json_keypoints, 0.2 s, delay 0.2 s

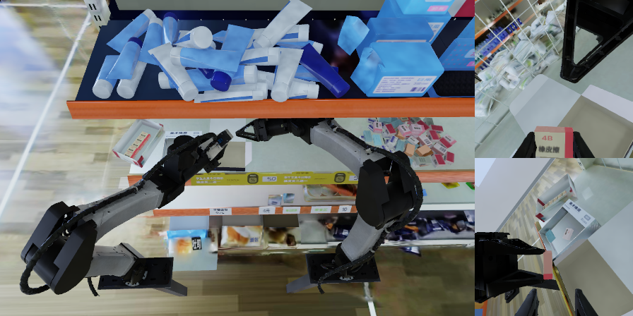R 362 -10 149, 8 91 -40, 68 -35 -65, 35. L 339 55 131, 75 -56 -35, -66 -61 -43, 34. Camera -111 25 824, 49 -3 -87, -3 -100 1
{"right": {"points": [352.3, -119.8, 197.2, 343.5, -0.8, 166.7, 380.5, -19.8, 131.1]}, "left": {"points": [249.4, 122.6, 173.3, 321.6, 38.6, 119.7, 357.3, 71.8, 143.2]}}

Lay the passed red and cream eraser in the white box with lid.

{"right": {"points": [360.9, -108.6, 197.7, 345.5, 10.3, 170.3, 381.8, -5.7, 133.7]}, "left": {"points": [247.0, 115.4, 171.0, 327.8, 37.6, 125.5, 348.3, 56.9, 140.0]}}
